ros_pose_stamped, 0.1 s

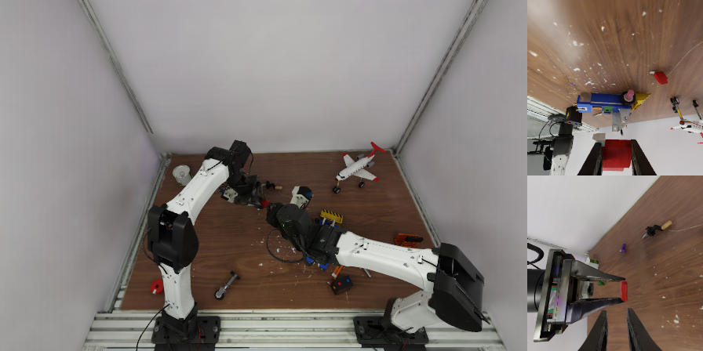R 303 37 217, 80 41 -43, -9 -64 -77, 22. L 347 77 178, -7 -51 -86, 97 -25 7, 26. Camera -110 37 879, 64 3 -77, 1 -100 -4
right_pose: {position: {x: 0.3030, y: 0.0368, z: 0.2173}, orientation: {x: -0.815, y: 0.229, z: -0.393, w: 0.360}}
right_gripper: {position: 0.0215}
left_pose: {position: {x: 0.3470, y: 0.0769, z: 0.1775}, orientation: {x: 0.767, y: 0.584, z: -0.187, w: 0.189}}
left_gripper: {position: 0.0259}

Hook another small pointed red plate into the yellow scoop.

right_pose: {position: {x: 0.3046, y: 0.0366, z: 0.2188}, orientation: {x: -0.811, y: 0.231, z: -0.399, w: 0.360}}
right_gripper: {position: 0.0201}
left_pose: {position: {x: 0.3420, y: 0.0759, z: 0.1926}, orientation: {x: 0.760, y: 0.588, z: -0.193, w: 0.199}}
left_gripper: {position: 0.0157}
